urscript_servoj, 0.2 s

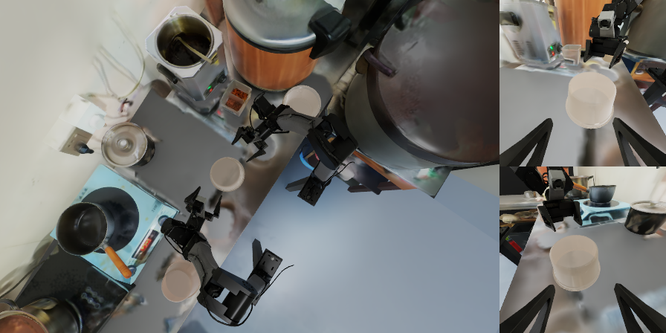R joints -14 101 52 -31 -69 -80, 329 -148 97, 29 89 -35, 95 -32 -1, 87. L joints -3 105 48 7 71 48, 343 58 94, 15 -95 -26, -99 -17 3, 88. Camera 205 -9 1055, 7 -11 -99, -85 -53 0
servoj([-0.2498, 1.7632, 0.9029, -0.5472, -1.1957, -1.3926]) # right
rq_move(14) # right
servoj([-0.0471, 1.8323, 0.8321, 0.1235, 1.2380, 0.8334]) # left
rq_move(12) # left

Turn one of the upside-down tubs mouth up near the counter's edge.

servoj([-0.2269, 1.7734, 0.8611, -0.4304, -1.1893, -1.3197]) # right
rq_move(15) # right
servoj([-0.0696, 1.8670, 0.8046, 0.2307, 1.2214, 0.7828]) # left
rq_move(14) # left
